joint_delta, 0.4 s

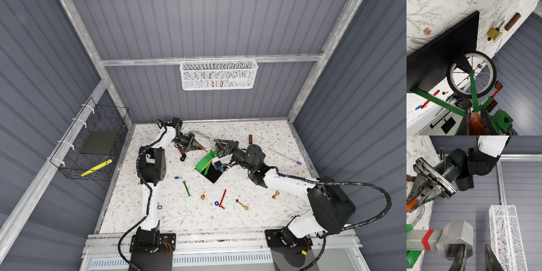R joints 36 88 45 42 -12 -90, 361 -4 262, 67 74 1, -1 0 100, 22. L joints -11 133 113 -64 60 -44, 432 76 124, -11 -86 -50, 55 -47 69, 12. Camera -118 74 898, 64 -1 -77, -3 -100 -1

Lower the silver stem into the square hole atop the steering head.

R499519481537501501501 L495481493514502497488
